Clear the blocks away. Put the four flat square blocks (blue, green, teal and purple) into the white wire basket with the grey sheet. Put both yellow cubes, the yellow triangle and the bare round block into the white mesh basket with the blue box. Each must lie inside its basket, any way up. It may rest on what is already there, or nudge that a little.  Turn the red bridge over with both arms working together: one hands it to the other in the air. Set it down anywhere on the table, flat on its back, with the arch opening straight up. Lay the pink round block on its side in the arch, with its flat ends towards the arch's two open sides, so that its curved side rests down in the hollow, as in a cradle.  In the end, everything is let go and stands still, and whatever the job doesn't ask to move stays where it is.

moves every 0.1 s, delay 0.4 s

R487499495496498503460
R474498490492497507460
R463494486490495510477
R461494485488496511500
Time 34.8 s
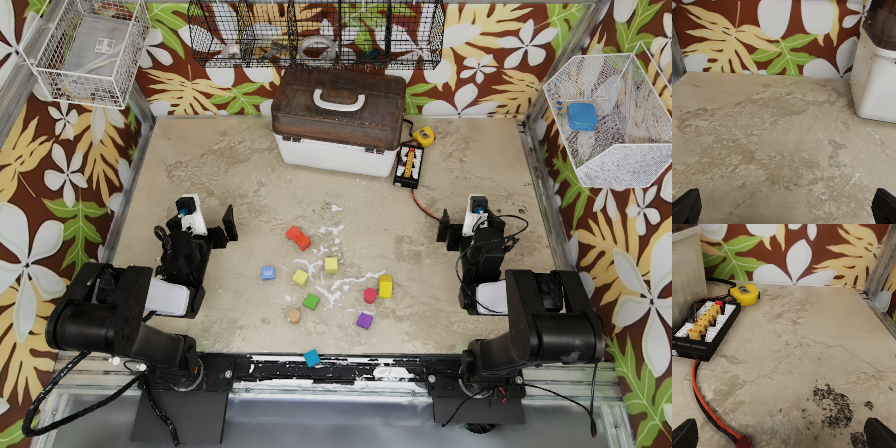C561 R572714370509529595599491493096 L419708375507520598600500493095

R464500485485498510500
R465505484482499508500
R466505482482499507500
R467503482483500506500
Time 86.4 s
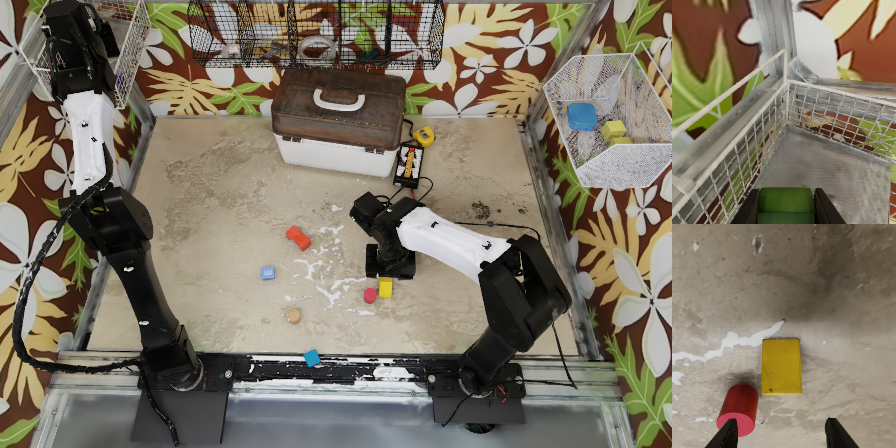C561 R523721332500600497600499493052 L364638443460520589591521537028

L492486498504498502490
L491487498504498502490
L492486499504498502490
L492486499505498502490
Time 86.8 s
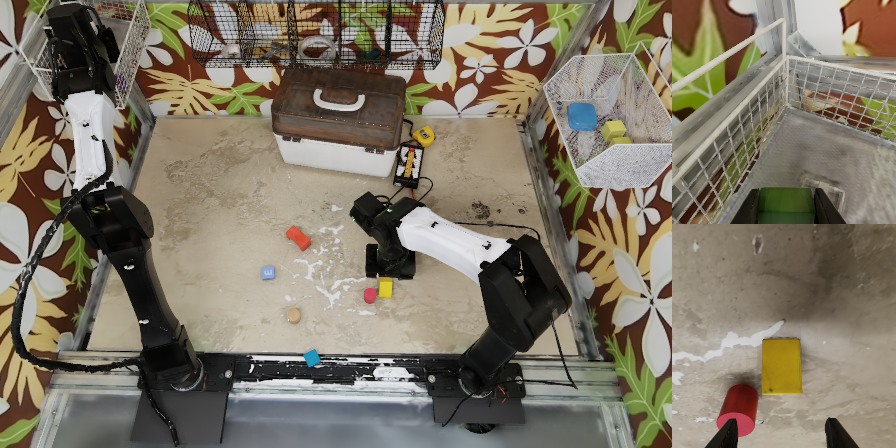C561 R523721332500600497600499493052 L364641443460524588591521536028

L492485499505498502490
L493485498505498502490
L493485498505498502490
L493485499506498502490
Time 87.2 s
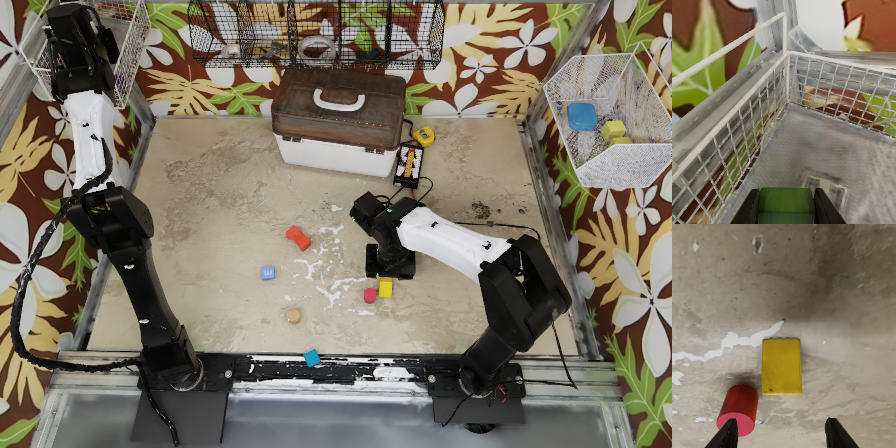C561 R523721332500600497600499493052 L364642443459526588591522536028

L494485499505498502490
L495486499505498502490
L497487499505499502490
L500490499504500501490
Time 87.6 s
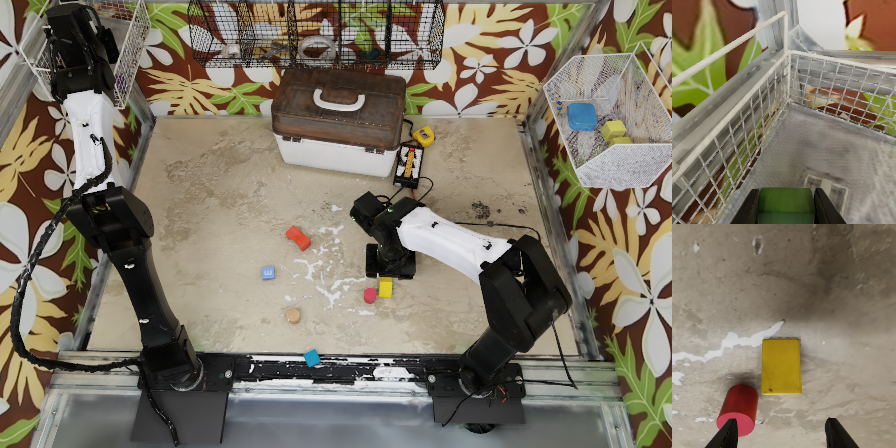C561 R523721332500600497600499493052 L363642443459526588591522536028

L502492500
L503494499
L503494498
L503496498
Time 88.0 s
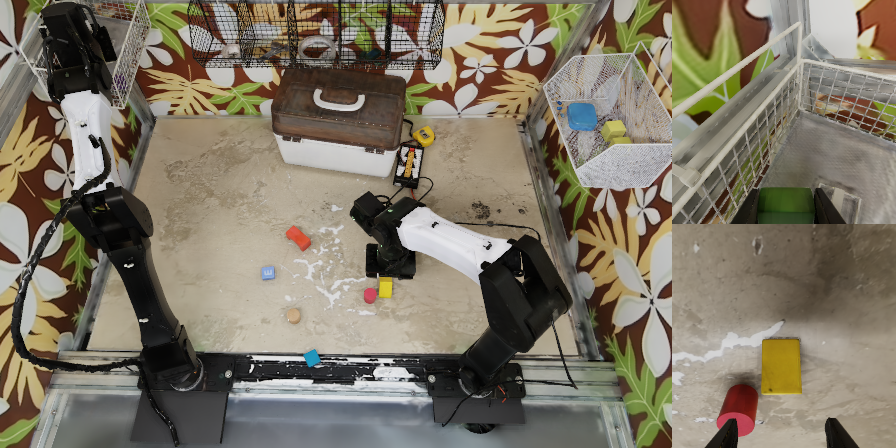C561 R523721332500600497600499493052 L361640443457522588590521538028

L503495498
L503496497
L503496497
L502496497
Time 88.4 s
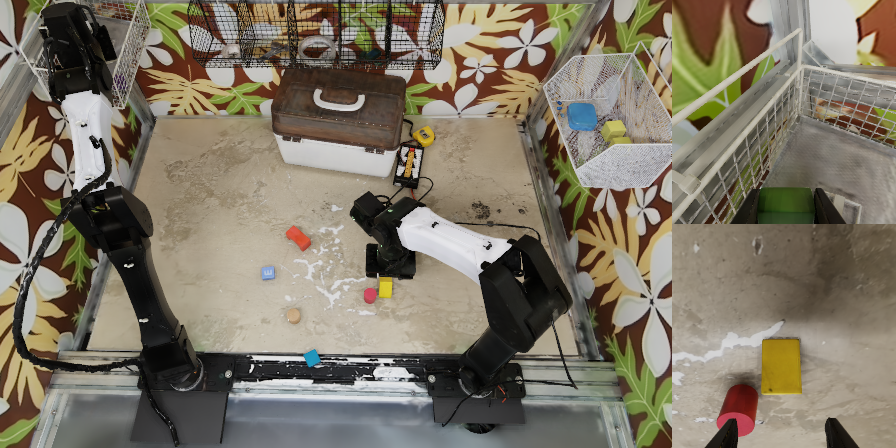C561 R523721332500600497600499493052 L361640444457521588590521539028

L502496498
L502496498
L502496498
L502496498
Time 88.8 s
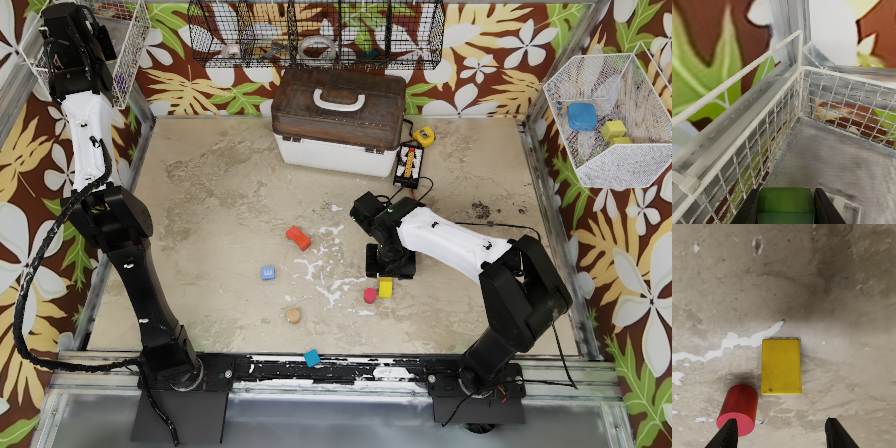C561 R523721332500600497600499493052 L361639444457521588590521539028

L502496498
L502495499
L501495499
L501495500
L501496500
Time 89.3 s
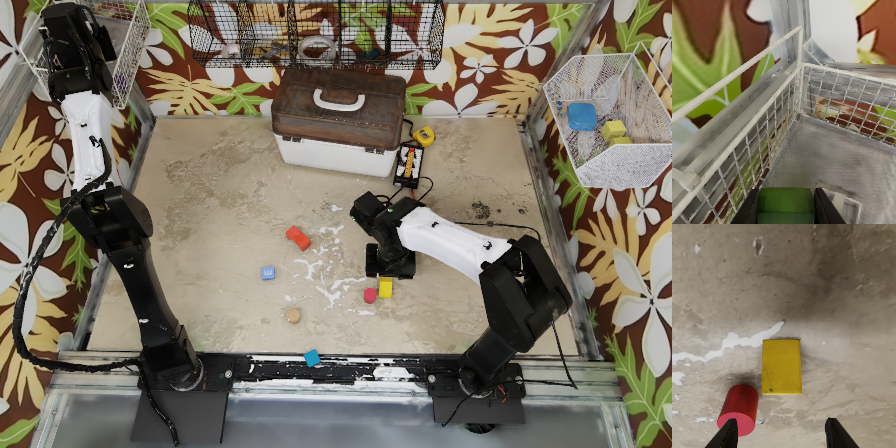C561 R523721332500600497600499493052 L361640443457522588590521538028

L501497500
hold
hold
hold
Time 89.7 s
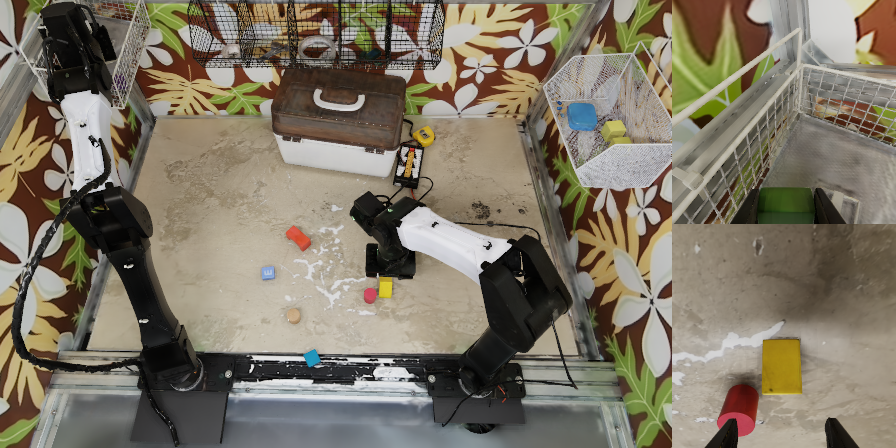C561 R523721332500600497600499493052 L362639443458522588590521538028

L499502502
L499502502
L499502501
L500501502
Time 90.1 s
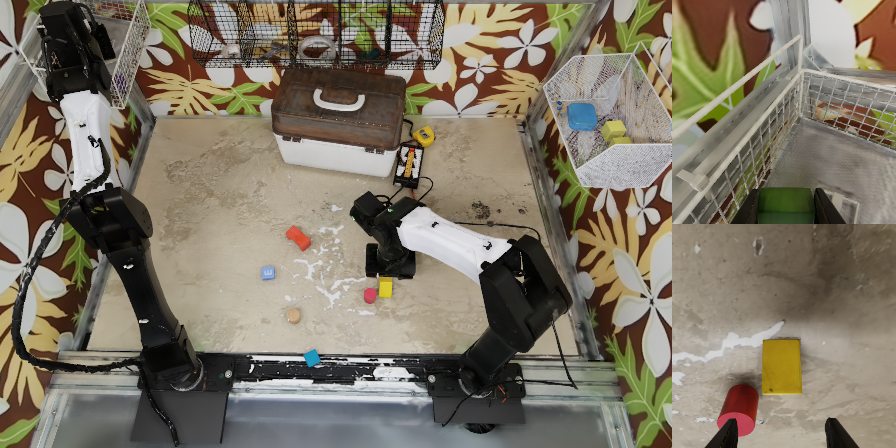C561 R523721332500600497600500493052 L362638443458521588590521538028

L500502502
L500502501
L499501501
R500508501 L499502501500499500517
R500514503 L500502501499500500517
R500518503500499500500 L499502501499500500515
R502522501 L499502501
R504524499498499499500 L499505502
R504524499497499498500 L499509502
R504523499497499498500 L499512503497499499500
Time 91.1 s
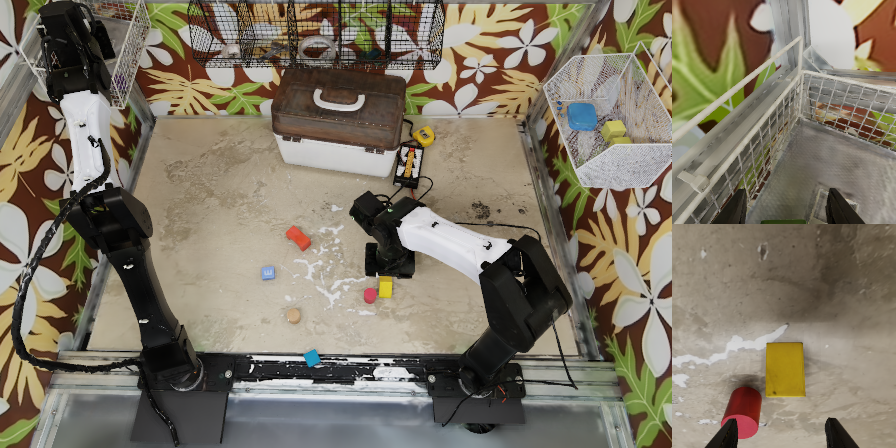C561 R522721334499600499600501493052 L362637443458520588590521538043

R504522499497499498500 L499514503497500499500
R504522497497500498500 L498512503
R505522497497500498500 L497512503
R505519497497500498500 L499511503
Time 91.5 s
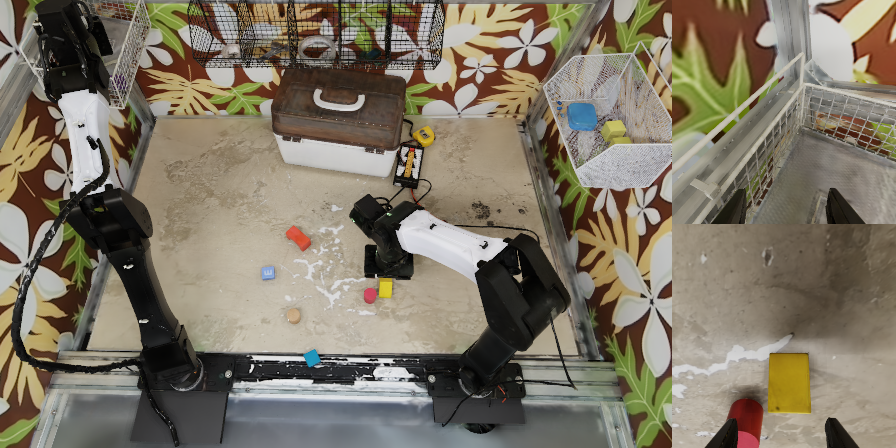C561 R522725334498600500600502494052 L362635442457519589590521539043

R505516497497500498500 L500510503
R505514497497500498500 L499509503
R505514496497500498500 L499505502
R506514495496500498500 L500502501
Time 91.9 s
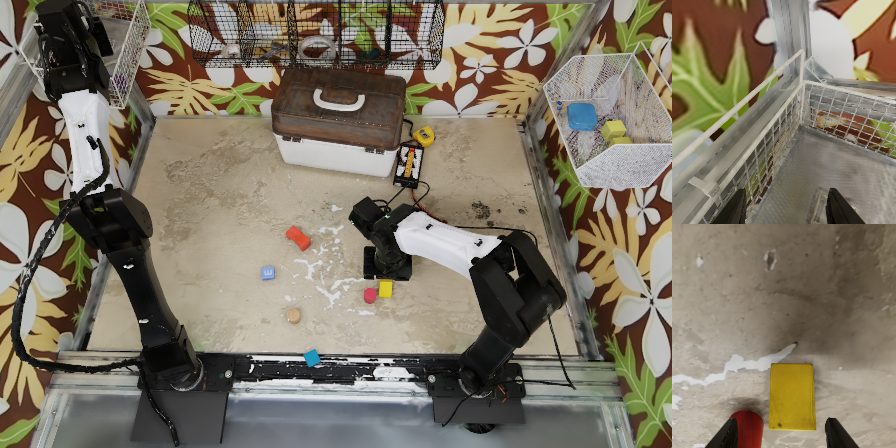C561 R522727334498600500600502495052 L362636442458519588590521539043

R505511496497500498500
R503506498
R500502499 L500497499
L500497499
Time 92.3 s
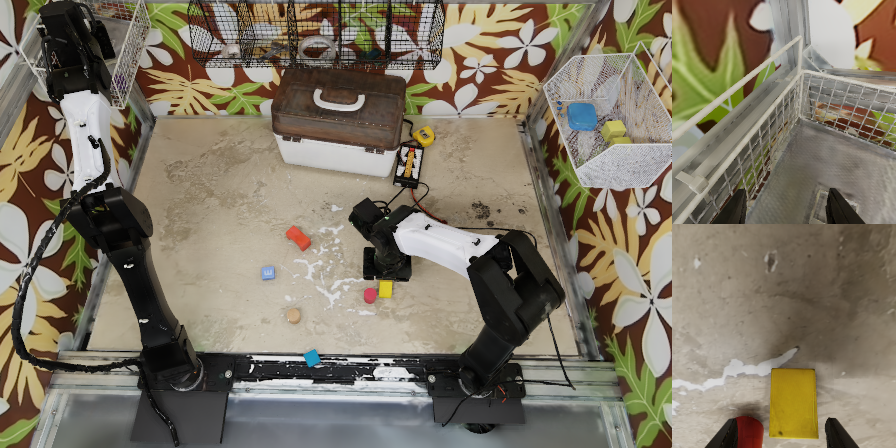C561 R522729334499600499600501495052 L362638443458521588590521538043

L500497499
L500497499
L500496499
L501496499
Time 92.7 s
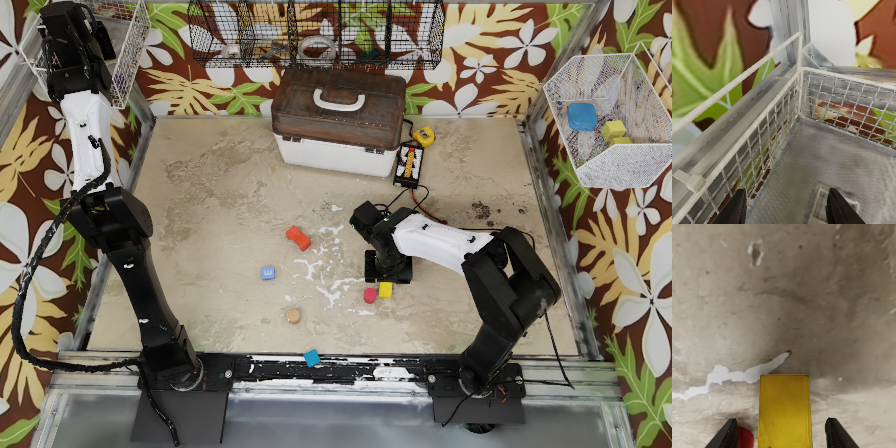C561 R523731333500600498600500495052 L362639443458522588590521538043

L501496499
L500496499
L500496499
L500493499
L501493499
R500500500500500500460 L504479498507500502511
R500500500500500500460 L508465497512501504511
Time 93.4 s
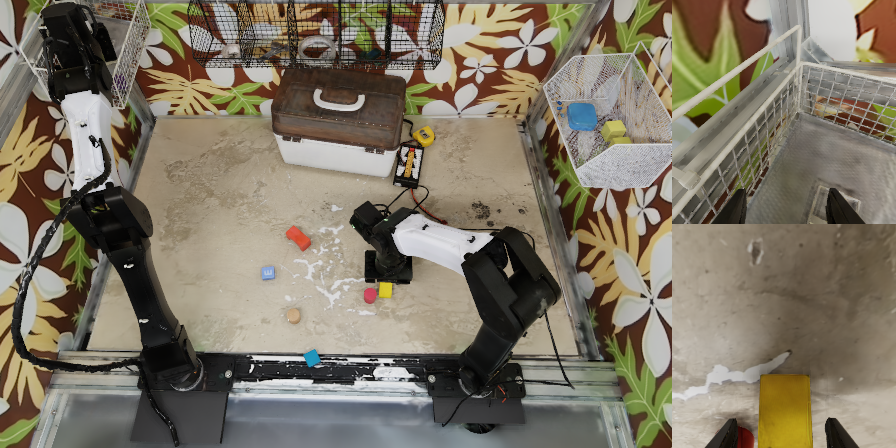C561 R523731333500600498600500495052 L361640443458522588590521538043

R500500500500500500467 L511453494516501505506
R500500500500500500472 L514442489518501506500
R500500500500500500472 L520441478515502504500
R500500500500500500472 L525445467511503502500
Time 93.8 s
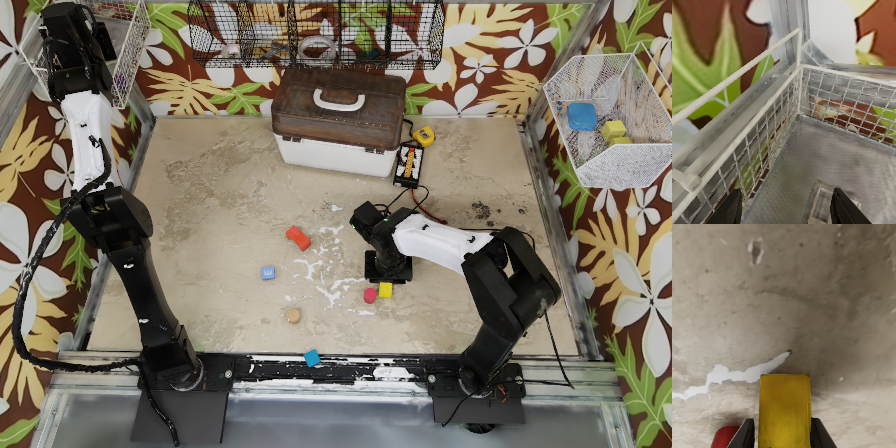C561 R523731333500600498600500495028 L361639444458520588590521538054

R500486500501499500490 L526460457503503500500
R500472500502499499490 L526471454498504498500
R501458502504499500490 L526484455493504497500
R501447507507499501490 L526498457489504495500
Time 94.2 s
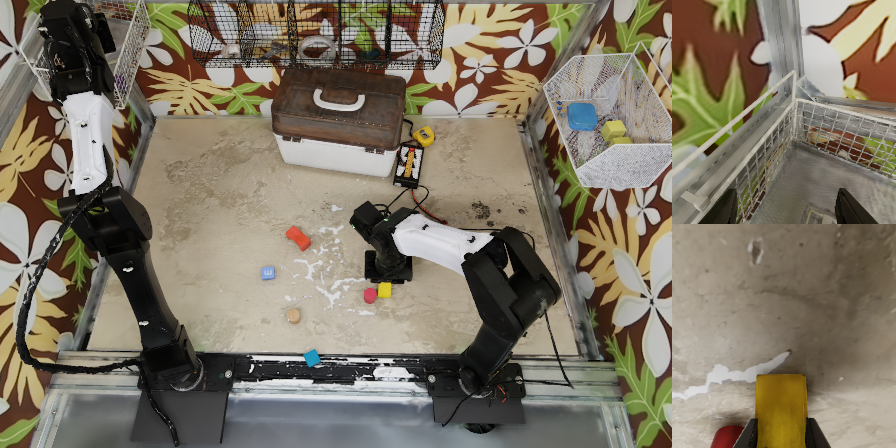C561 R523731333500600498600500495028 L364632443459511590590520539054

R506443510510500500490 L526511458485505494500
R511446511510501498490 L526519459482505493500
R518450512511502497490 L526522459482505492500
R521452514511504497490 L528523458482505491500
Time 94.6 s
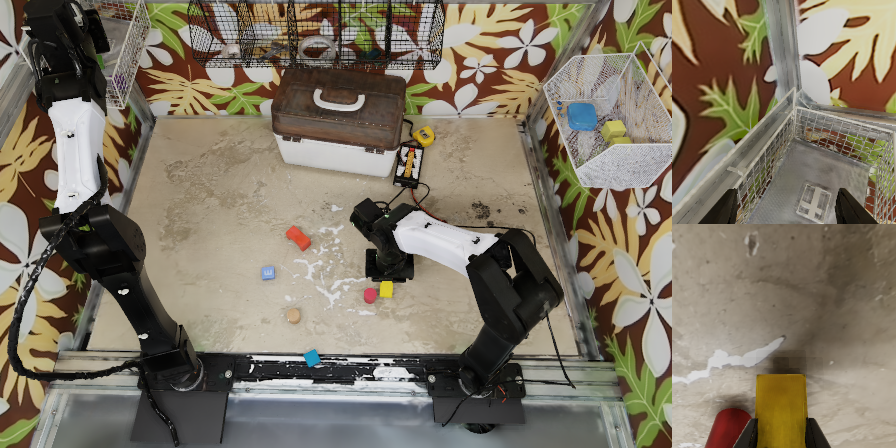C561 R523724333500600498600500495028 L371621427461512591591519536054

R524454518513505497490 L529527458482505491500
R526454521514506497490 L530528459482505490500
R527455523515507496490 L530531461482504490500
R528456524515508496490 L529534462482504489500
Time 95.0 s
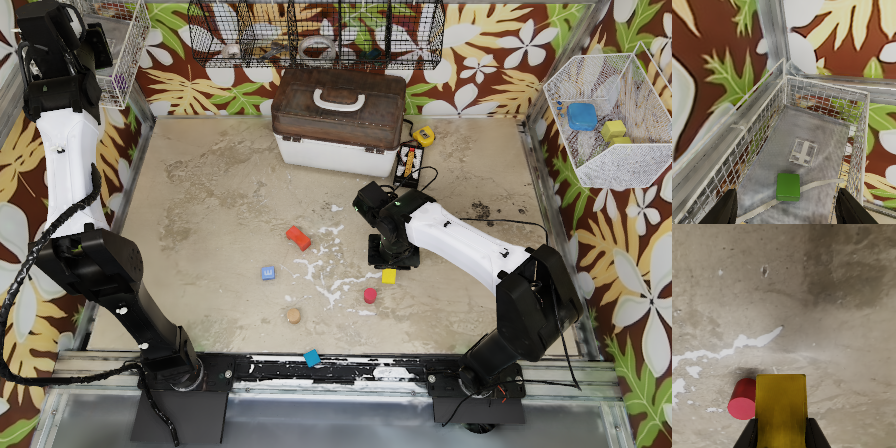C561 R526711336500600506600500494028 L378624415466526590593519530054

R529457526516508496490 L529538463482504489500
R530458527516509496490 L529540464483504489500
R531458527517509495490 L530540466484503489500
R530458528517510495490 L530540468485503489500
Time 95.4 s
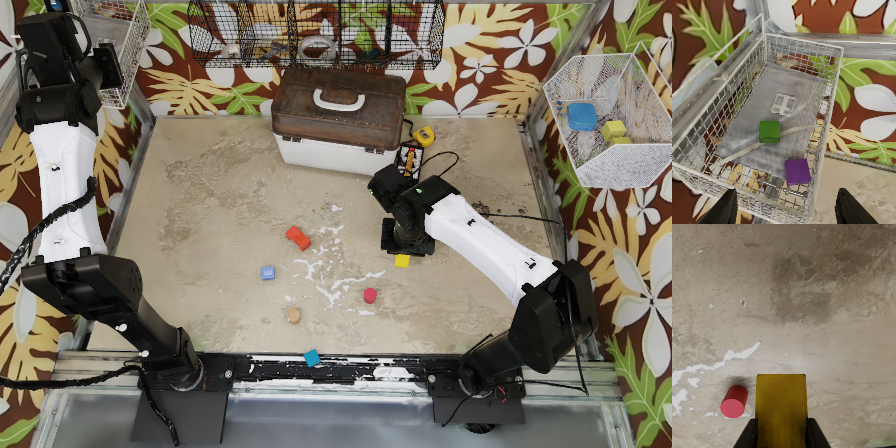C561 R533700342504599516599498486028 L386629405473540587596516522054

R531458528518510495490 L529540471486502489500
R532457529518510495490 L527540472486502489500
R532457529518510494490 L527540472486501489500
R532455529519511494490 L527540472486501489500
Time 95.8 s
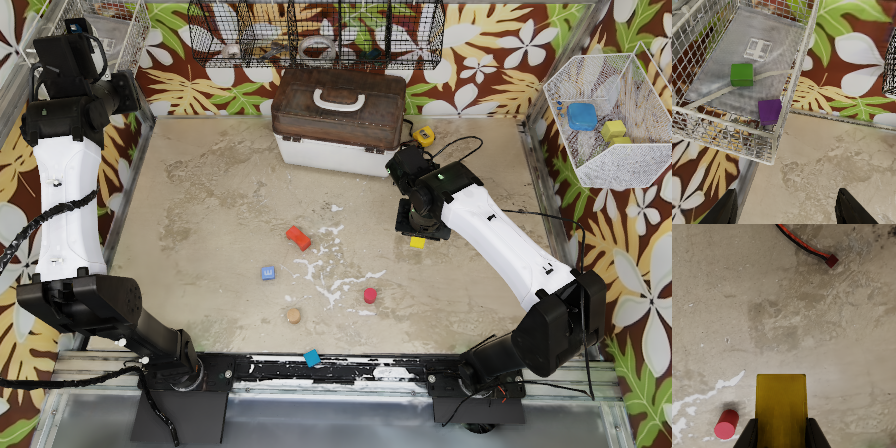C561 R541692349510596526597496476028 L394639396481554582598511516054

R531455529518511493490 L528540471486501489500
R532456529518511493490 L528539471486501490500
R532457530518511492490 L527539471486501491500
R532461531516512492490 L527539471486501491500
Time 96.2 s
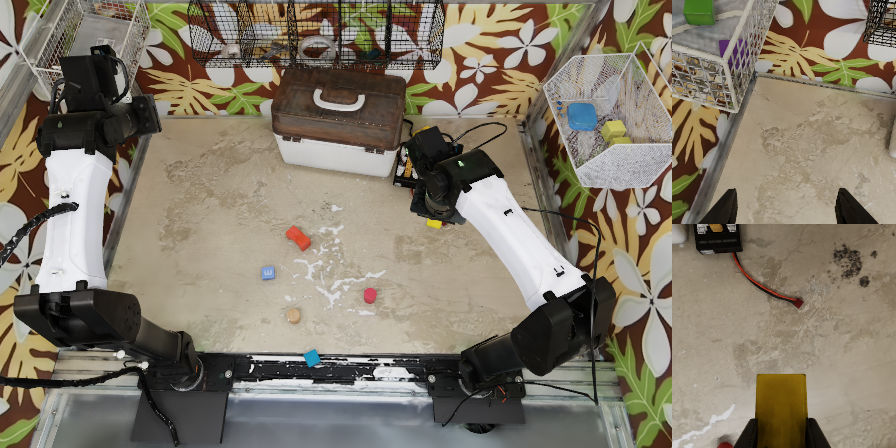C561 R550684357518592536594495466028 L402649389488565575599504513054

R531461532516512492490 L526539471485501491500
R532460533517512492490 L526539470484500492500
R532458532518512491490 L526539470484500493500
R532456532518512491490 L526540469484500493500
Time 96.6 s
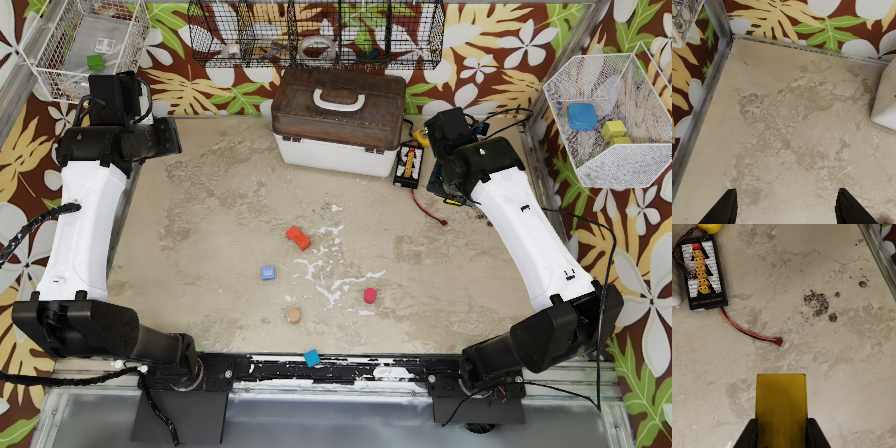C561 R559675363527586544589494456028 L411660383495573568599497510054

R532455533518512491490 L524540468483501494500
R533455533518513491490 L524539468483500494500
R534456531518513491490 L524539468483500495500
R535456529517513491490 L524539467483501496500
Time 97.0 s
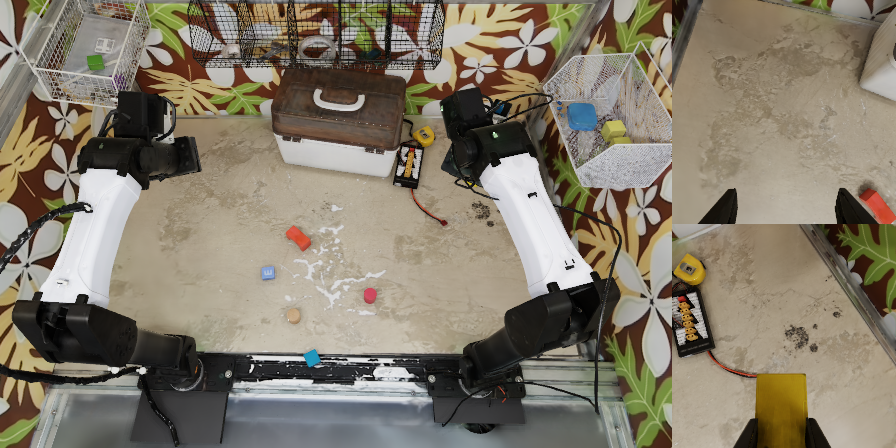C561 R566669370536580547584493447028 L418669378501580560599493509054

R538457526516514491490 L523539466483501496500
R540457523516515491490 L522538466482500497500
R543460519515515491490 L521538466482500498500
R544462516514515492490 L521539467482500499500
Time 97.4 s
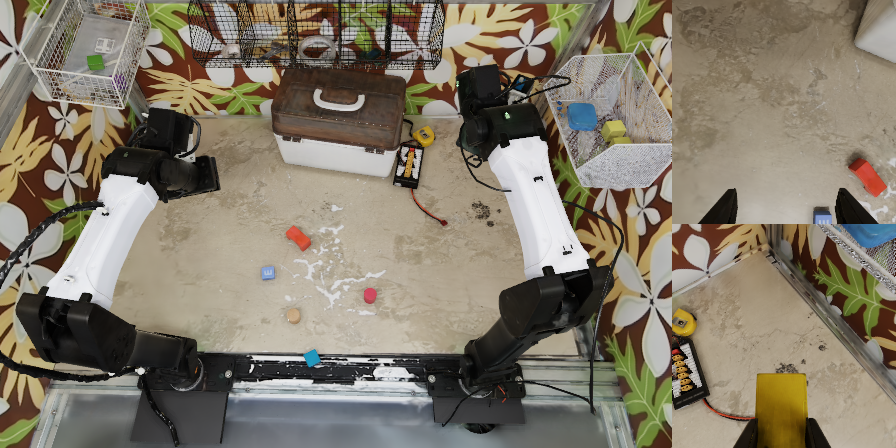C561 R576661379548572551577493436028 L427681371507587548599489507054

R546465513512516492490 L520543466481500500500
R547466511512516493490 L520544467480500501500
R547471506510516493490 L520545469480500501500
R548474501508515494490 L519545470480500502500
